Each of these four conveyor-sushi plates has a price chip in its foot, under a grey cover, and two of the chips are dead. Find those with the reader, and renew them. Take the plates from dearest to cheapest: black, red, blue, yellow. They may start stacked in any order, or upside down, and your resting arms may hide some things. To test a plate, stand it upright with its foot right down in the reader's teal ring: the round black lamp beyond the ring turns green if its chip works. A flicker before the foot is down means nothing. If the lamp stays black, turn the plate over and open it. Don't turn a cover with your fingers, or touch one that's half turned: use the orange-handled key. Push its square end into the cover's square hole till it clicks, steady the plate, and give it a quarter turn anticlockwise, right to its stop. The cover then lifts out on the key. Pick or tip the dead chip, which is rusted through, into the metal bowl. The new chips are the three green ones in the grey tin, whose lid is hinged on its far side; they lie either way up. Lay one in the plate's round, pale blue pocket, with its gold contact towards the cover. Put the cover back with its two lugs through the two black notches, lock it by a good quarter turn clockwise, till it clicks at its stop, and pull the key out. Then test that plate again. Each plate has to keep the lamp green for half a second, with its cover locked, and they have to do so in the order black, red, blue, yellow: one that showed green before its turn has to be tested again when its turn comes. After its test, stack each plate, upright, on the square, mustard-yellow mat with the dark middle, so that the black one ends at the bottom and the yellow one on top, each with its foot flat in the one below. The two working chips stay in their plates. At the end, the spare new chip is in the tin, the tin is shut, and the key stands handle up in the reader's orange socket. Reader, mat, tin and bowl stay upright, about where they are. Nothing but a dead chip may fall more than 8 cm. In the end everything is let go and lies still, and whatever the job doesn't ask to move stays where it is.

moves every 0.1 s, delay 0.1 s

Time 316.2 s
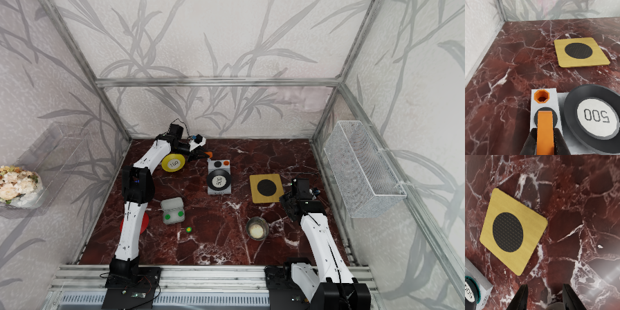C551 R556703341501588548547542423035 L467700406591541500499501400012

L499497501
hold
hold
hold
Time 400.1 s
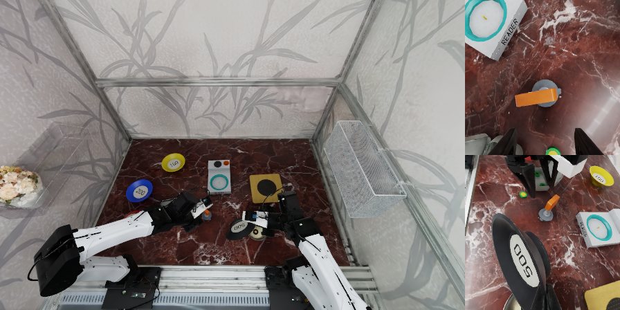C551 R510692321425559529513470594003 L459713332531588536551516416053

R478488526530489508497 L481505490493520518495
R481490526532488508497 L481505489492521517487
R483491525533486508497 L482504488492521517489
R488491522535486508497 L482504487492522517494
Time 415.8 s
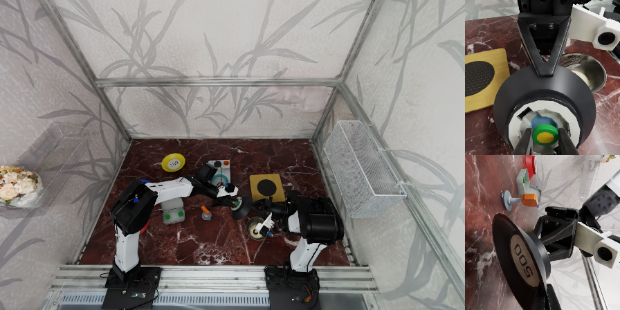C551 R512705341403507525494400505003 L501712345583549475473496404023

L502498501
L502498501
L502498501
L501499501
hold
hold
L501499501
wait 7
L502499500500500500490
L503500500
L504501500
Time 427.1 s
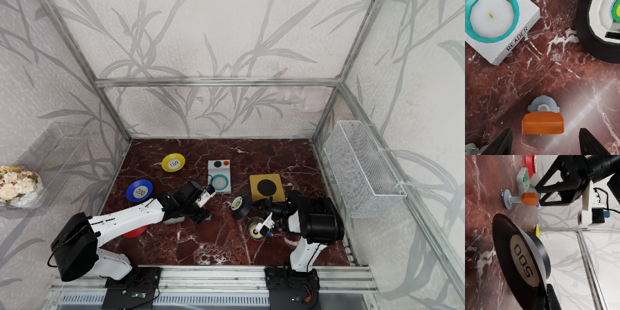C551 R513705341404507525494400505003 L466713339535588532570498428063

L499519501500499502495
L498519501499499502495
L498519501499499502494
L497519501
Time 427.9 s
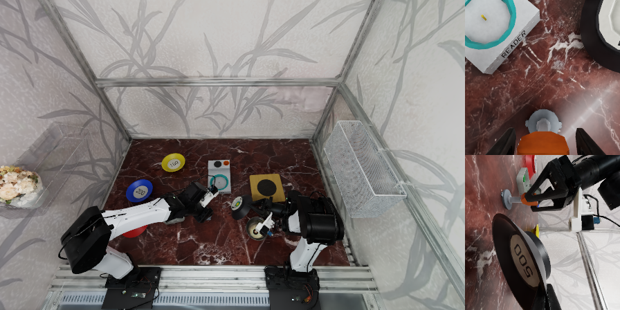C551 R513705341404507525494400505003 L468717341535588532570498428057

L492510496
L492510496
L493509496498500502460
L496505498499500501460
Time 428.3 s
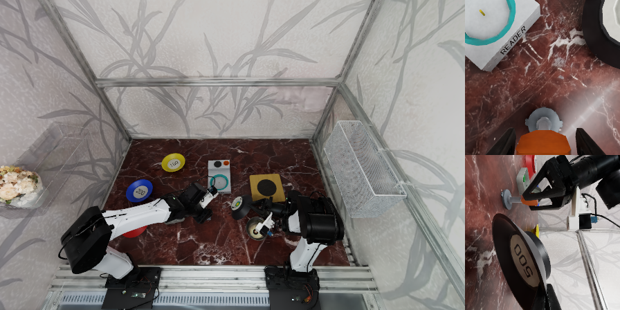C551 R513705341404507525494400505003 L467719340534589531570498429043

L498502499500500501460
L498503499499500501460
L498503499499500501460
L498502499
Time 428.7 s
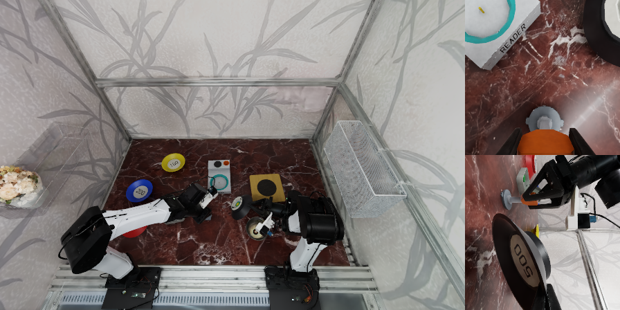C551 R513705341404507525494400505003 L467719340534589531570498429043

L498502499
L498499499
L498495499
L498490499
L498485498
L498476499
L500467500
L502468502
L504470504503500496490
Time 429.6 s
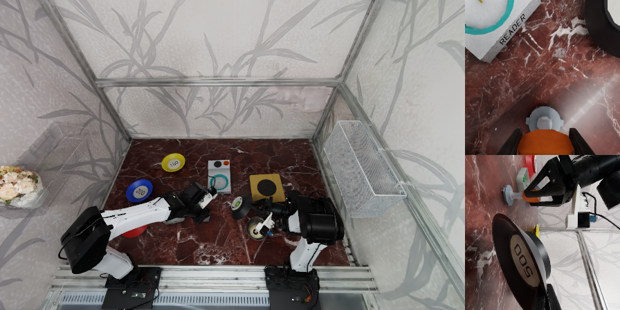C551 R513705341404507525494400505003 L465716339531591528570499429043

L504476504504500496490
L504479504503500496490
L505479505504500496490
L506479506504500496490
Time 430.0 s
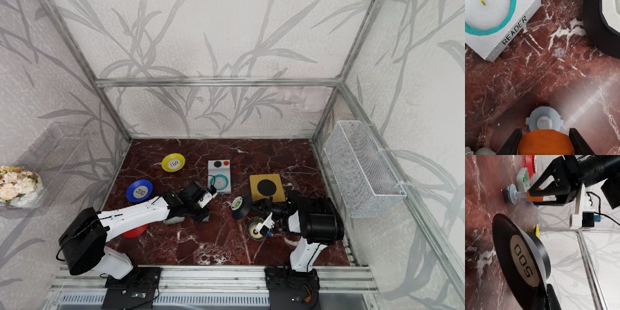C551 R513705341404507525494400505003 L465715338530591528570499429043

L506480506504500496490
L505486505503500497490
L502495502
hold
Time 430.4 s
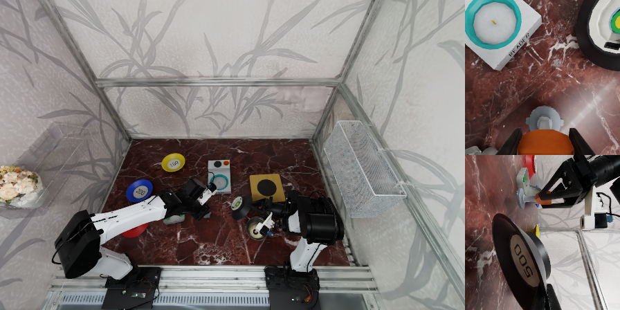C551 R513705341404507525494400505003 L466710340534589531570498429043

hold
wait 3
L503498502496494497490
L505495505493488493490
L508492507490483490490
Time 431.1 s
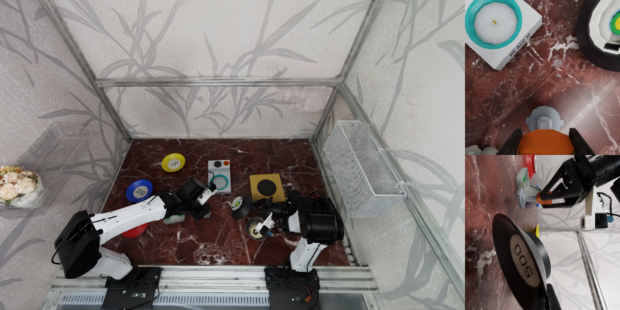C551 R513705341404507525494400505003 L467708341535588532574495433043

L509494508488480489490
L509497505486479489490
L508499504484478489490
L508498504484478489490
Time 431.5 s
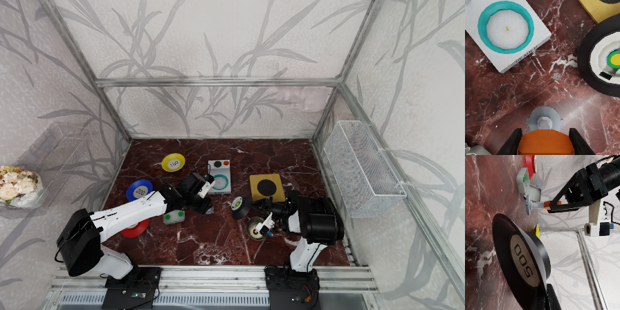C551 R513705341404507525494400505003 L470705343538587530585480451043

L509496505484478489490
L510496505484478489490
L510496505483478489490
L509496505482478489490
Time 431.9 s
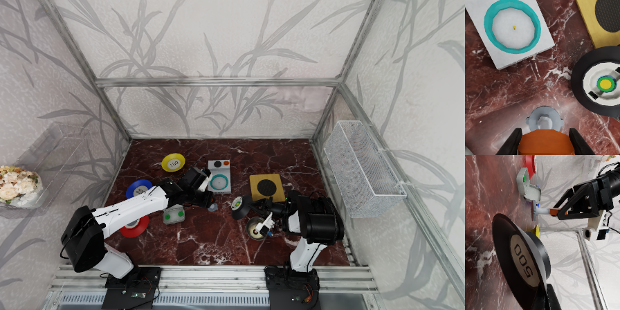C551 R513705341404507525494400505003 L472702346542586528589467470043

L509497505482478490490
L509497505482478490490
L509498504482478490490
L509498504482478490490
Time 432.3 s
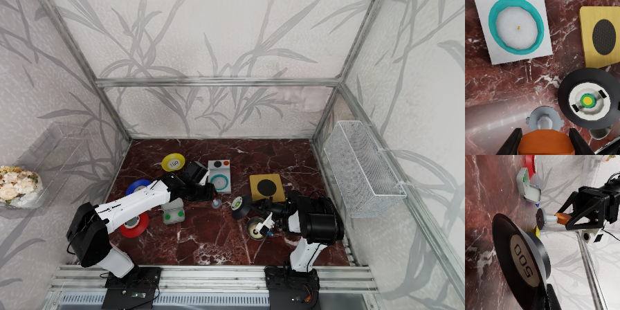C551 R513705341404507525494400505003 L475699348545586526589455495043

L509498504482479490490
L509497505481479490490
L509497505481479490490
L509498505481479491490
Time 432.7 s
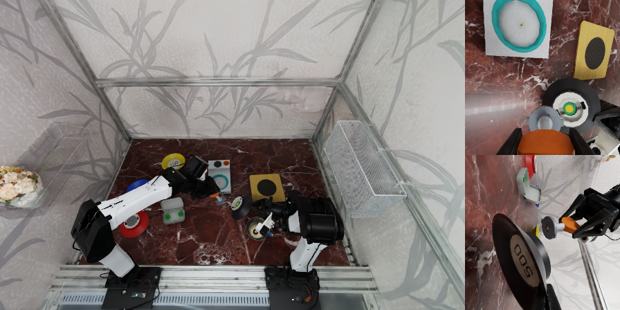C551 R513705341404507525494400505003 L478695351549584523581446523043

L510500503481479491490
L512504502481481492490
L513507501483482492490
L510508500487487495490
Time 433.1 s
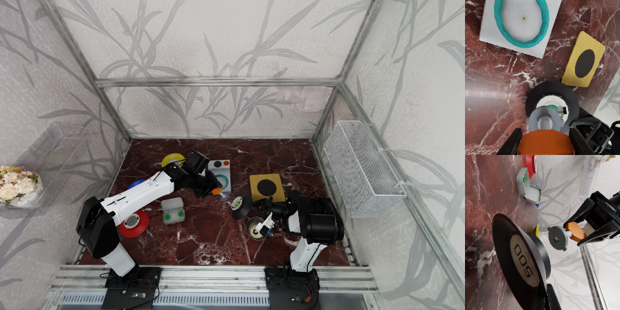C551 R513705341404507525494400505003 L481694352552583521572445542043

L509510498491492497490
L511509498495496498490
L512510498496499498490
L513511499497500498490
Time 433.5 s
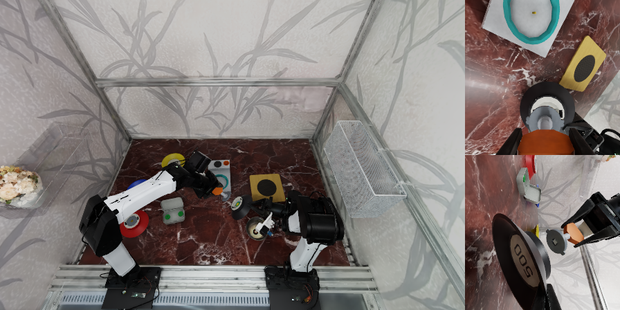C551 R513705341404507525494400505003 L482695352551583520567446551043

L514512498
L513511498
L511509498
L508508498
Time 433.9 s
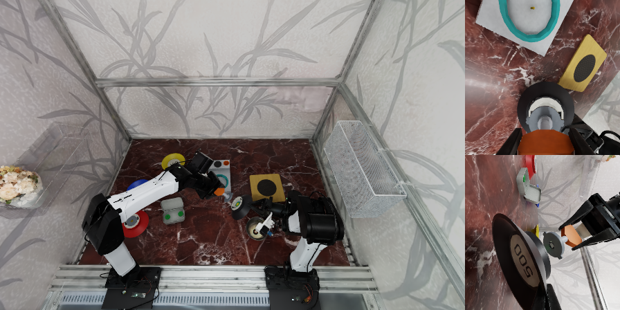C551 R513705341404507525494400505003 L484696352552583520567446552043

L506508498
L506508498
L505507498
L503505498
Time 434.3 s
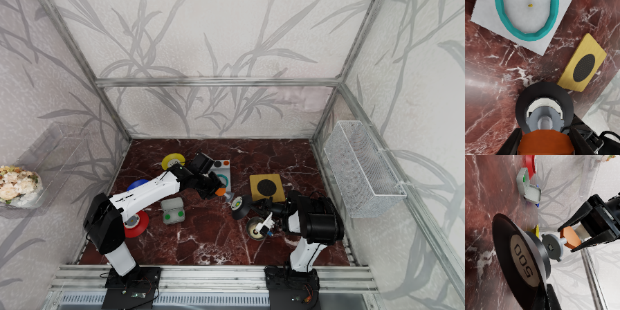C551 R513705341404507525494400505003 L485698352552583519567446552043

L501503498
L500501499
hold
hold
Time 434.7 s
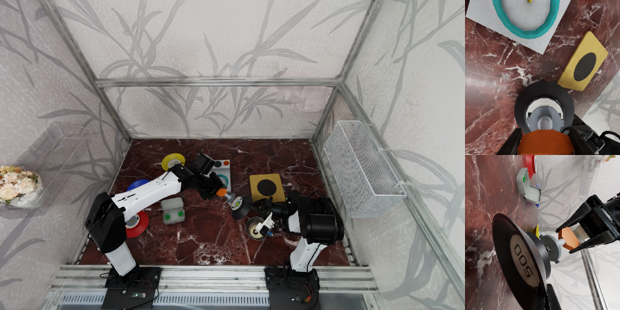C551 R513705341404507525494400505003 L486698352553583518566446552043

L499502499
hold
L499501499
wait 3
L504504497
L508506494499501499490
L510507494
L509506497
L508505500499500499490
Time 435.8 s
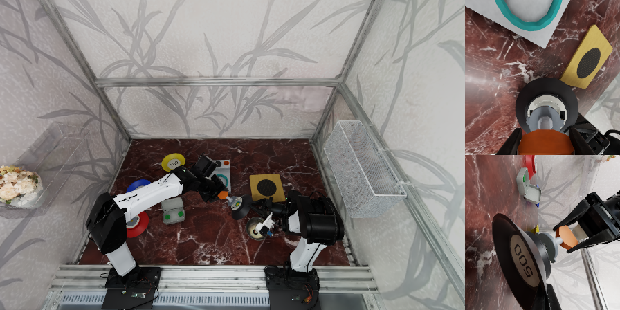C551 R513705341404507525494400505003 L488700349553583516567447552043

L508504500
L506503501
L507503501
L507503501
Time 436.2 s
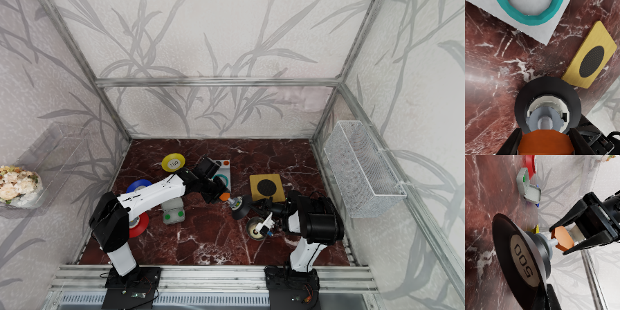C551 R513705341404507525494400505003 L490702349553583515567447552043

L506503501
L504502502
L502501502
L501501503
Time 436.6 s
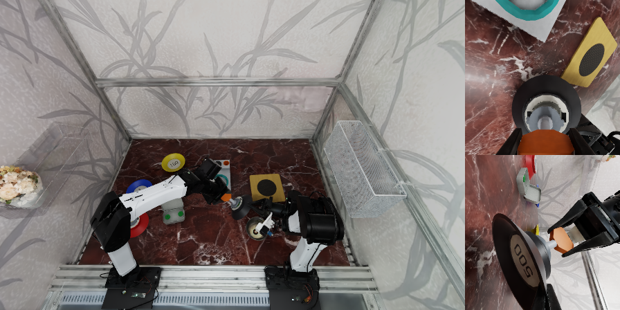C551 R513705341404507525494400505003 L491702348554583515567447552043

L501500503
L501501503
L500501502
L500500502
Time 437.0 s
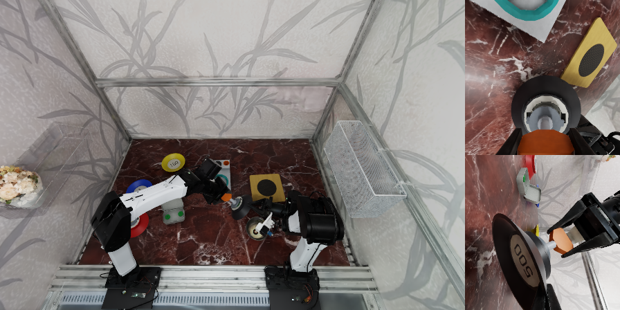C551 R513705341404507525494400505003 L491702348554583515567447552043

L500499502
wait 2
L500500501
L501501501
L502501501
L503502501
L502501500
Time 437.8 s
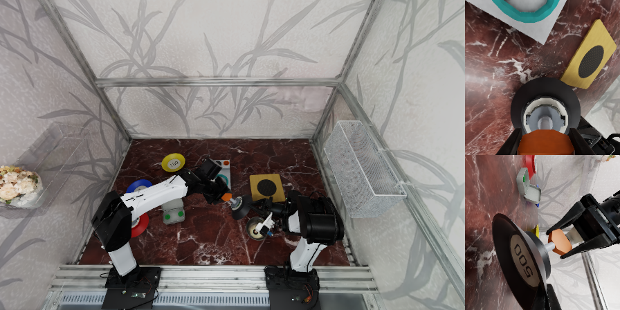C551 R513705341404507525494400505003 L492703349553583516567447552043

L502499500
L502498500
L502498500
L502499499
L502499499
L502499500
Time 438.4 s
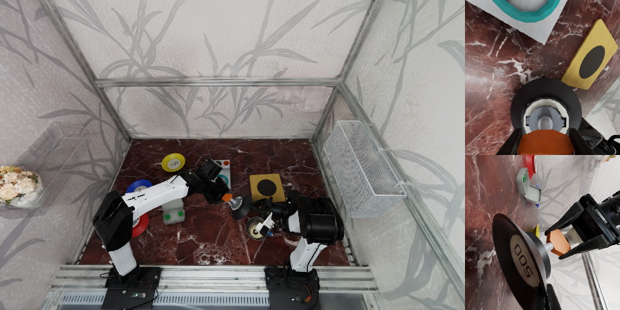C551 R513705341404507525494400505003 L492703349554583516567447552043

L502500500
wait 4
L501501500
L502501500
L502502500
L502502500
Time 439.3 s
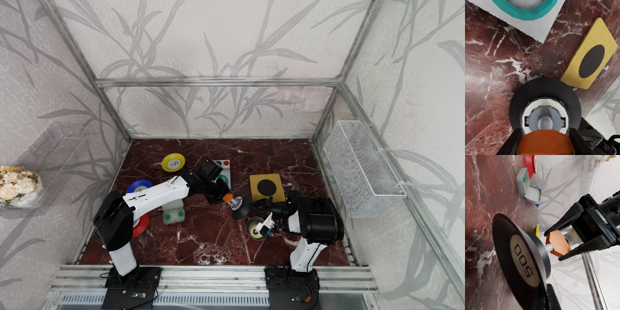C551 R513705341404507525494400505003 L493704349554583516567447552043

L502502500
L502502499501499500490
L502501499502498501490
L503501498503498501490
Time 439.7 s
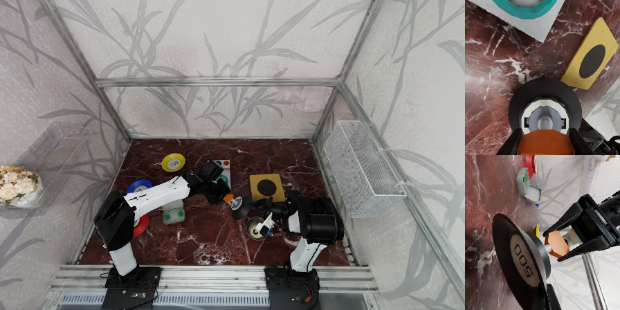C551 R513705341404508526494400506003 L493704349553583517567447552043

L503501497504497502490
L503501496504497502490
R500498499 L502501496503498501490
R500497499 L502500497
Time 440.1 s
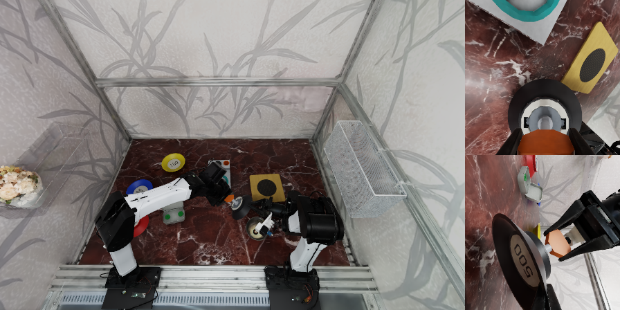C551 R513706341404509527493401508003 L494705348550584521567448553043

R500496499 L502499497
R500496499502498501497 L502499497
R500496499502498501497 L502499496
R499496499502498501497 L502499496
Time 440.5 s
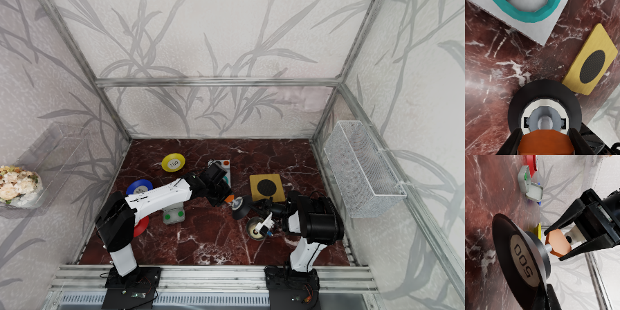C551 R513706341404509527493401508003 L494705348550584522566447552043

R499496499502498501497 L501499497
R499496499502498501497 L501499497
R499497499 L501499497
R499497499 L501500497
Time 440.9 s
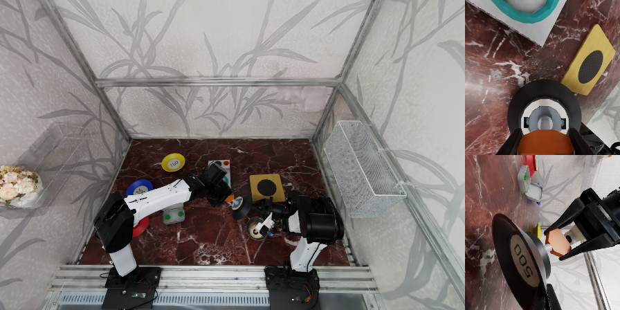C551 R513705341404508527494400506003 L494705348550583523566446552043

R499498499 L501501497
R499498499 L501501497
R499498499 L502501497
L502502497
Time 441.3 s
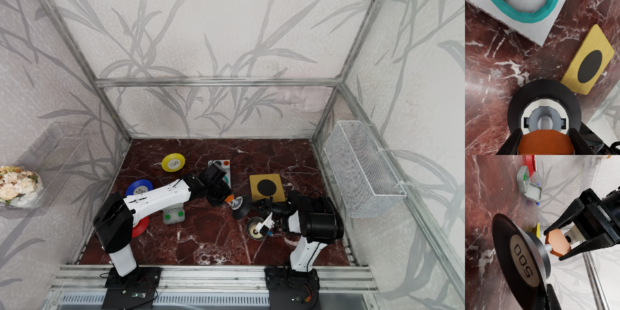C551 R513705341404508526494400506003 L494704348550583523566446552043

L502501497505506498490
L502500497511511497490
L502500497508508498490
L503500499503503501490
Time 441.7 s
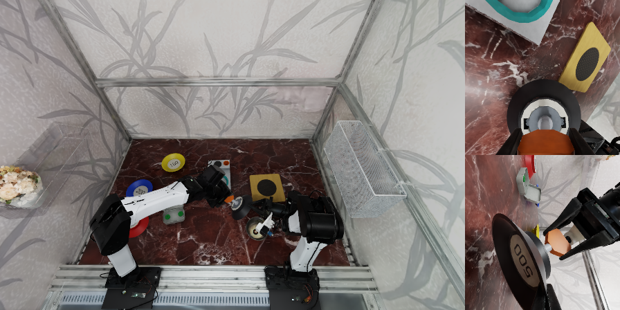C551 R513705340403507525494400506003 L493704347553581526567441546043

L503501500494495503490
L502502500488490505490
R500501502 L502503500488490504490
R500502502 L502504500490492503490
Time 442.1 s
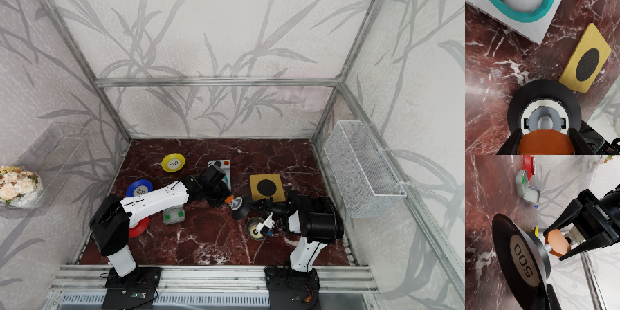C551 R513704341403506524495400505003 L493703348549584524566446553043

R500502501 L503505500497498501490
R500502501 L504505500502504499490
R500502501 L504505500503505499490
R500502501 L504505500502504499490
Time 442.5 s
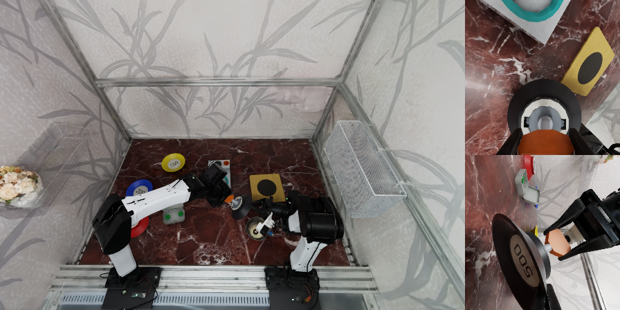C551 R513704341403507525494400506003 L493704348549584525565446554043

L503504499501503500490
L503503499500503500490
L503503499
L503503499
L503503499
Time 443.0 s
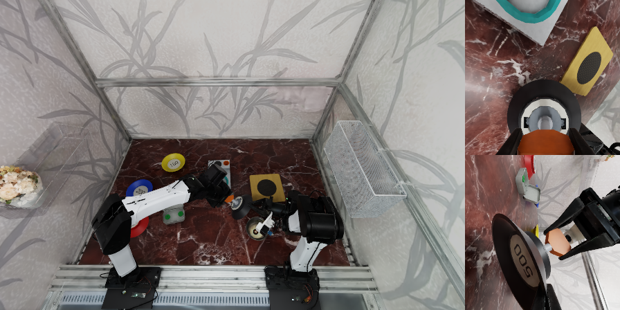C551 R513704341403507525494400506003 L493704348549584525565446553043

L503503499
L503503499
L503503499
L503503499
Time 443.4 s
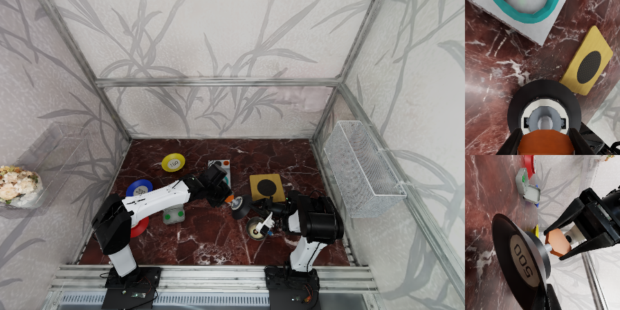C551 R513705341404507525494400506003 L494704348549583525566446552043

L502503499502504499490
L502502499505506498490
L502501500509511496490
R500498500 L502499499513515495490
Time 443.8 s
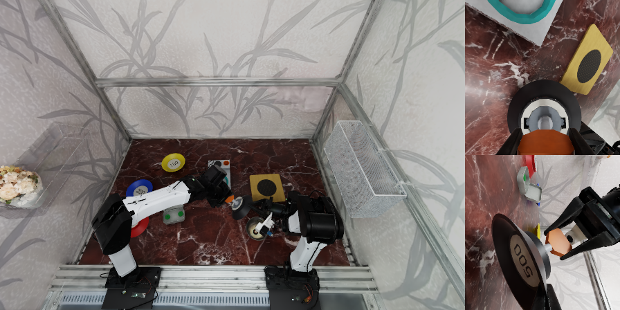C551 R513706341404508527494401508003 L494705348551582526568443547043

R500497499503498500497 L502497499516518494490
R499496499503498500497 L502497499517519494490
R499496499503498500497 L503496499518520494490
R499495499503498501497 L503494499518520494490
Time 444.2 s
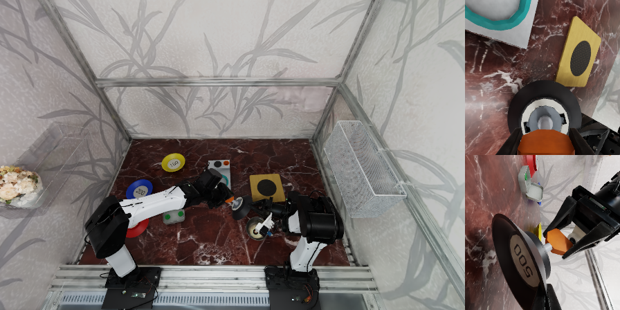C551 R513706341404509527493401509003 L494705348561573530570432522043

R499494499503498501497 L503494499519521494490
R499494499503498501497 L503493498519521494490
R499495499503497501497 L503493498519521494490
R499494499503497501497 L503493497519521494490
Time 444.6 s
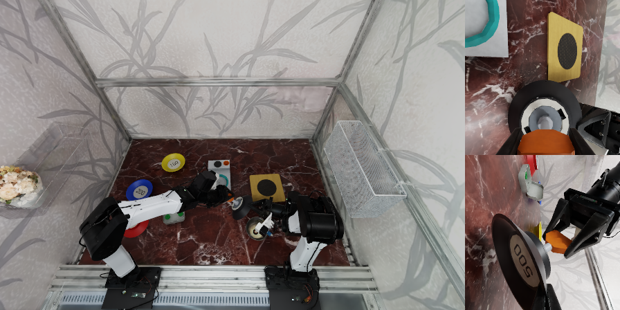C551 R513706341404509528493401508003 L494705349569565531569427500043

R499495498502497501497 L503493497519521494490
R499495498502497501497 L503493496520521494490
R499495498502497501497 L503493496520522494490
R499495498502497501497 L503493496520522494490
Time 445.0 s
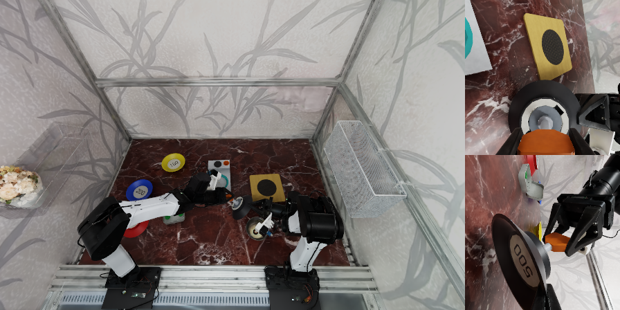C551 R513706341404509528493401508003 L494705349578556528562426474043

R499495498502497501497 L503493496520522494490
R500496499502498501497 L504494496520522493490
R500496499 L504494496520521493490
R500497500 L504495496520521493490
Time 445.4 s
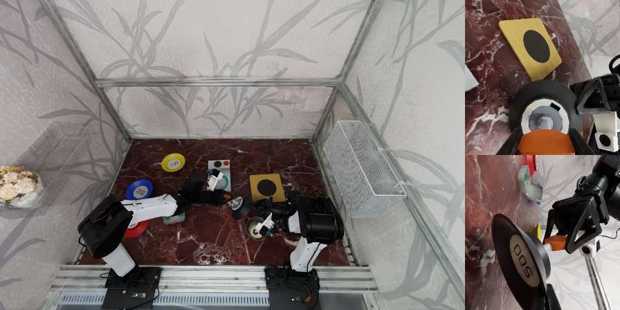C551 R513705341404508527493400506003 L495704349586547522551430450043

R500498500 L504495496520522493490
R500498499 L504495496521522493490
L504495495518519494490
L504495495515515495490
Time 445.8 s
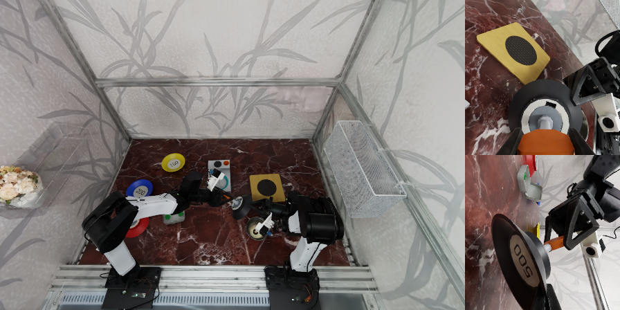C551 R513705341404508527493400506003 L495704349591539513536438431043

L504496495512512496490
L503496496509510497490
L503496496508509497490
L503496496508509497490
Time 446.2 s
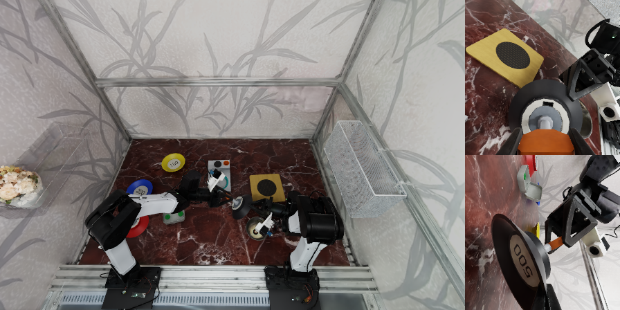C551 R513705341404508527493400505003 L495703349593536509529444422043

L503497496507509497490
L504497496507509497490
L504497496507509497490
L504497496507509497490
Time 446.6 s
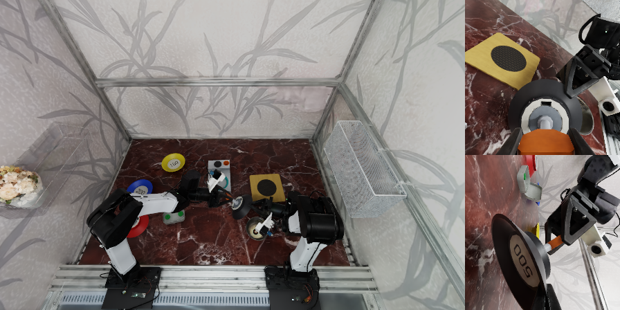C551 R513705341404508527493400505003 L495703349594533505522449417043

L504497496507510498490
L504497497507510498490
L504497497507509498490
L504497497506509498490
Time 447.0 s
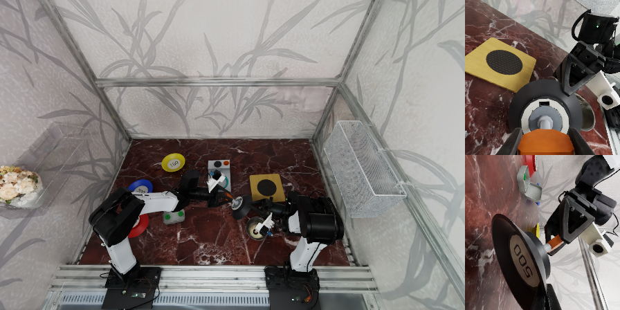C551 R513705341404508527493400505003 L495703349595531501516454413043

L504497497506509498490
L504497497506509498490
L500500500500500500490
L500500500500500500490
